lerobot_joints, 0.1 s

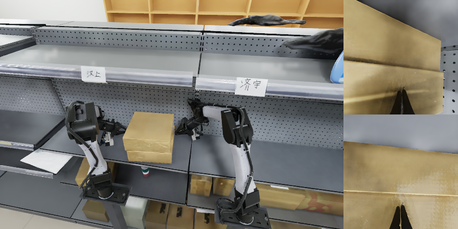R joints 30 121 96 -45 -46 115, 351 28 108, -15 75 -65, -98 -22 -3, 0. L joints 28 91 56 -51 56 -105, 307 312 120, 42 -71 -57, 80 59 -14, 0. Camera -399 -72 791, 80 14 -59, 17 -99 0
{"right_j1.pos": 29.7, "right_j2.pos": 121.4, "right_j3.pos": 95.9, "right_j4.pos": -44.8, "right_j5.pos": -45.9, "right_j6.pos": 114.6, "right_grip.pos": 0, "left_j1.pos": 27.8, "left_j2.pos": 91.1, "left_j3.pos": 56.4, "left_j4.pos": -51.0, "left_j5.pos": 55.5, "left_j6.pos": -105.5, "left_grip.pos": 0}

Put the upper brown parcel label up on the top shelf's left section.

{"right_j1.pos": 30.6, "right_j2.pos": 118.2, "right_j3.pos": 94.3, "right_j4.pos": -47.3, "right_j5.pos": -44.5, "right_j6.pos": 114.4, "right_grip.pos": 0, "left_j1.pos": 27.8, "left_j2.pos": 91.1, "left_j3.pos": 56.4, "left_j4.pos": -51.0, "left_j5.pos": 55.5, "left_j6.pos": -105.5, "left_grip.pos": 0}
